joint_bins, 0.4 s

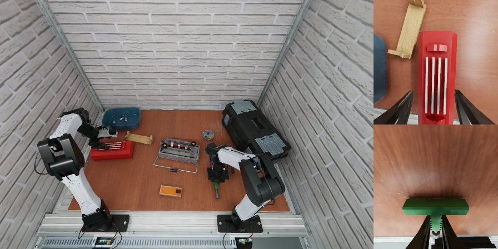R joints 22 93 47 -54 -3 21, 189 -220 20, -19 -2 -98, 0 -100 2, 19. L joints 20 117 98 -74 21 105, 379 381 112, 9 -35 -93, -99 -9 -6, 62. Camera -123 -59 886, 64 0 -77, 0 -100 1

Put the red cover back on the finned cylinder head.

128 128 127 128 128 129 0 129 136 126 131 129 129 179
